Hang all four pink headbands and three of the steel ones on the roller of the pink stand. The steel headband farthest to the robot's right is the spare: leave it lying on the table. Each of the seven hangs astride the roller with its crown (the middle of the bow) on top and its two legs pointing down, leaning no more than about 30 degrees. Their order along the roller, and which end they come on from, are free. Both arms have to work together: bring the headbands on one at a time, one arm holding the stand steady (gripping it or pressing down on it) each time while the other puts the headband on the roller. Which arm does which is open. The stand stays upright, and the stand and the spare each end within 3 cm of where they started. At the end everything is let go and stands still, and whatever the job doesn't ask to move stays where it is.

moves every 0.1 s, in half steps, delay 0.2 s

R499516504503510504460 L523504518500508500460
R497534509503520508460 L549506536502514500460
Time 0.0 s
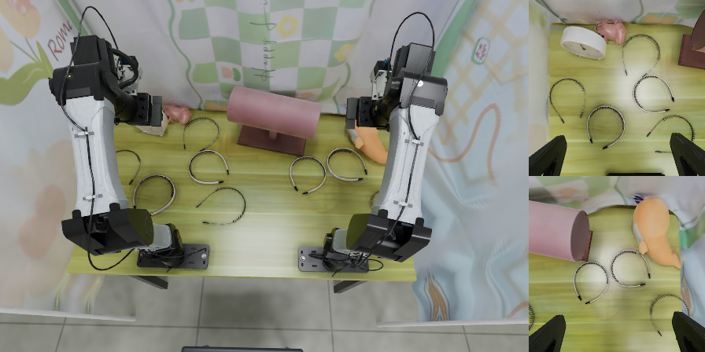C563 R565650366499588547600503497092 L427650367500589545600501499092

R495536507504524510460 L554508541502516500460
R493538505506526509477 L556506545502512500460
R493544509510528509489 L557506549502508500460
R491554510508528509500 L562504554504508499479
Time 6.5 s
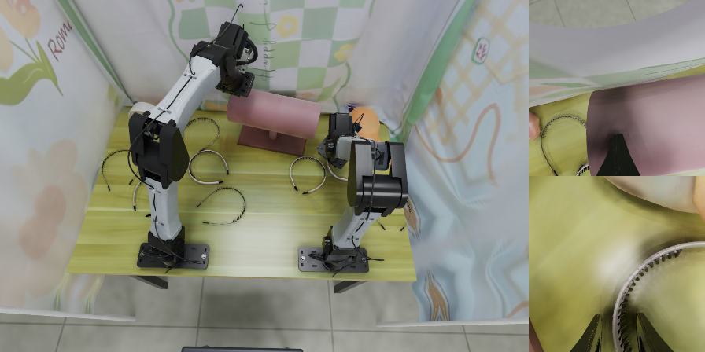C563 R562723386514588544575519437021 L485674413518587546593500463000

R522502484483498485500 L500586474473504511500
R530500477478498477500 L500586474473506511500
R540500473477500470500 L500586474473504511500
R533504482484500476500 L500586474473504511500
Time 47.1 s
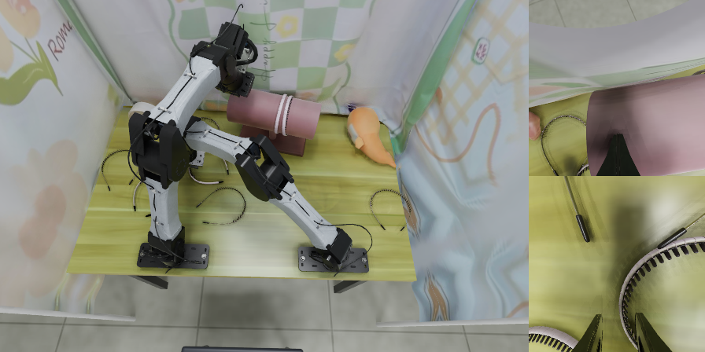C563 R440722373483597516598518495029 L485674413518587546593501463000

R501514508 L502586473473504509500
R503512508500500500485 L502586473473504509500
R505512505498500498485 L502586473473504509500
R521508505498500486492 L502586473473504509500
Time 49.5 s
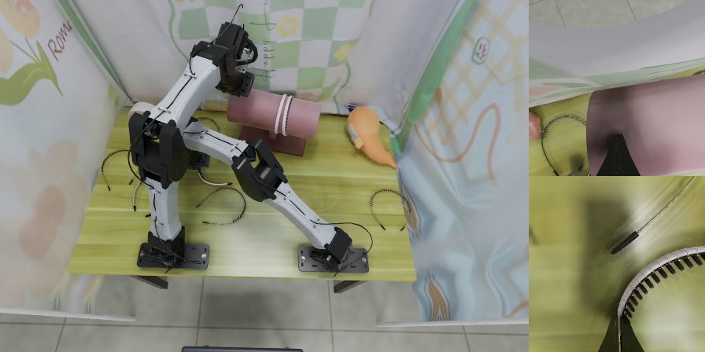C563 R451723371500599516600500497003 L485674413518587546593501463000

R568414460500488522498 L502586473473504509500
R571422462500488522498 L502586473473504509500
R548436473499490518498 L502586473473504509500
R546436474499490518498 L502586473473504509500
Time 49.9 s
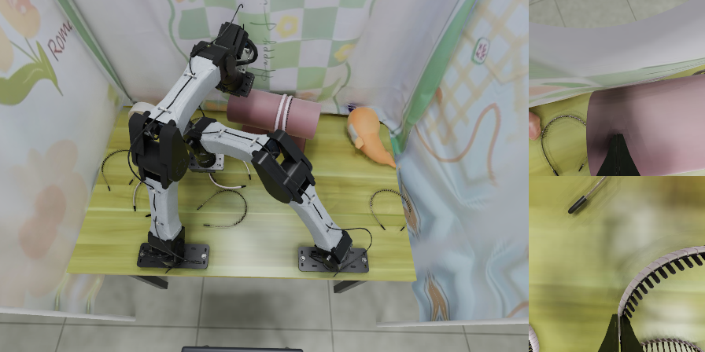C563 R462714364492598517600507503003 L485674413518587546593501463000

R552436473501488520498 L502586473473506509500
R567430466501488520498 L502586473473504509500
R547434478501490520498 L502586473473504509500
R557424476504488522498 L502586473473504511500
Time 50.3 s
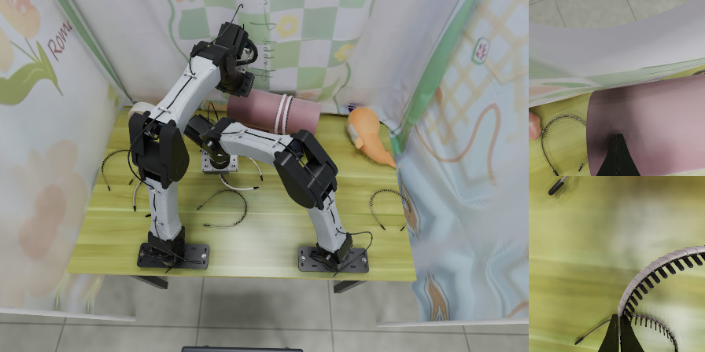C563 R471708360487598515599512508003 L485674413518587546593501463000

R578422468502486524498 L502586473473504509500
R600408467505482528498 L502586473473504509500
R601394473507480531498 L502586473473504509500
R601398473509478531498 L502586473473504509500
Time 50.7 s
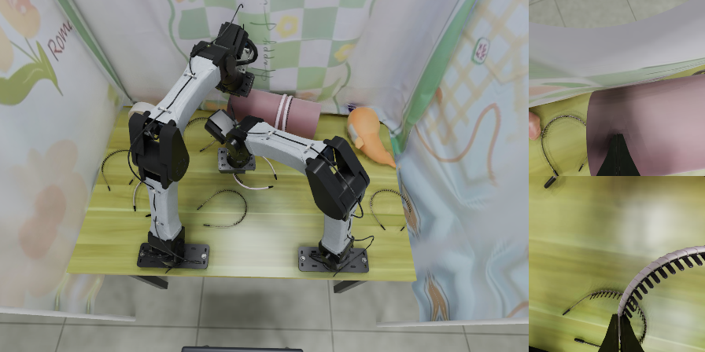C563 R484698358478596516597520513003 L485674413518587546593501463000

R599408473509476529498 L502586473473504509500
R596412478509474531498 L502586473473504509500
R592412482511472531498 L502586473473504509500
R587412489516472534498 L502586473473504511500
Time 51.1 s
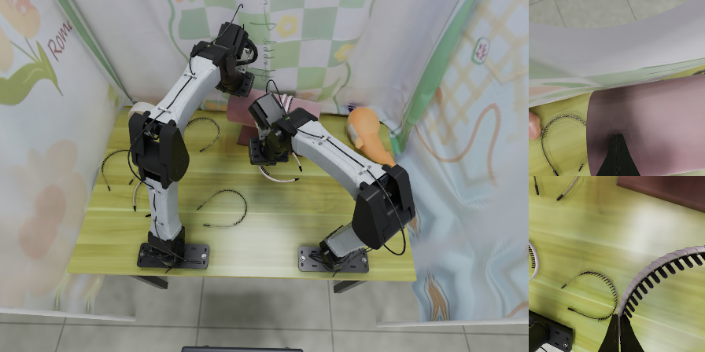C563 R503683357466592519593531518003 L485674413518587546593501463000

R583406496521470537498 L502586473473504509500
R577396511527470542498 L500586474473504509500
R572388520534468545498 L502586473473504509500
R557398527538470544498 L502586473473506509500
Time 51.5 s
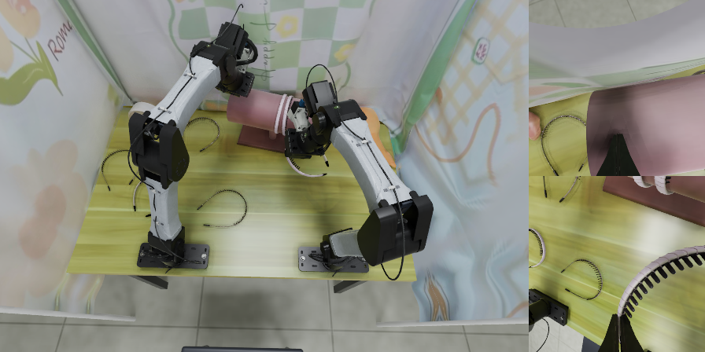C563 R522674358454587517588542521003 L485674413518587546593501463000

R545416535538470542498 L502586473473504509500
R534430535535474541498 L502586473473504509500
R534440543538478542498 L502586473473504509500
R535444553540482544498 L502586473473504509500
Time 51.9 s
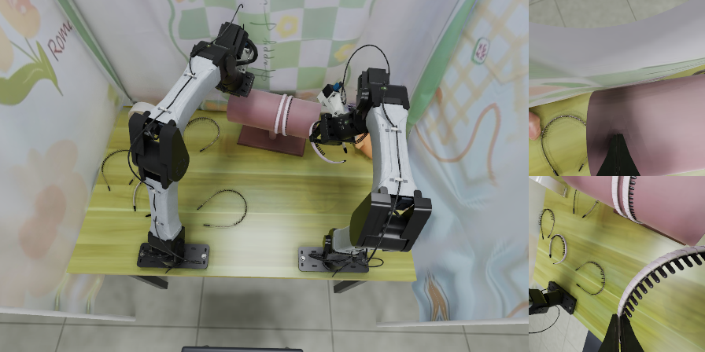C563 R536664364438576521578555531003 L485674413518587546593501463000

R524450545537486538498 L502586473473504509500
R517466552540490542498 L502586473473506509500
R516476558540494546498 L502586473473504509500
R510476547531496539498 L502586473473504509500
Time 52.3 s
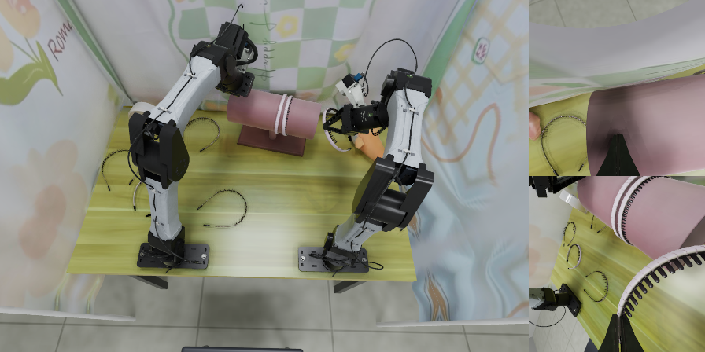C563 R543663372425561525566563541003 L485674413518587546593501463000

R500492549529500540498 L502586473473504509500
R492498550531502537498 L502586473473504509500
R490502538523502537498 L502586473473504509500
R478510524510502535498 L502586473473506509500
